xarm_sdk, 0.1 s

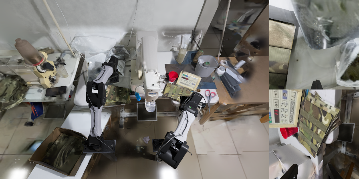R 260 -342 135, 70 -11 -71, -71 7 -70, 46. L 504 138 71, 29 -4 -96, 96 5 29, 0. Camera -192 -28 985, 54 1 -84, -1 -100 -3
right.set_servo_cartesian([259.8, -341.9, 134.8, -135.2, -1.9, -97.2])
right.set_gripper_position(424)
left.set_servo_cartesian([504.2, 138.3, 70.6, 163.4, 2.9, 91.9])
left.set_gripper_position(0)

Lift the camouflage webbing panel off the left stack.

right.set_servo_cartesian([251.9, -334.2, 151.5, -136.0, 0.7, -95.9])
right.set_gripper_position(427)
left.set_servo_cartesian([490.4, 150.8, 52.2, 169.6, -0.1, 94.5])
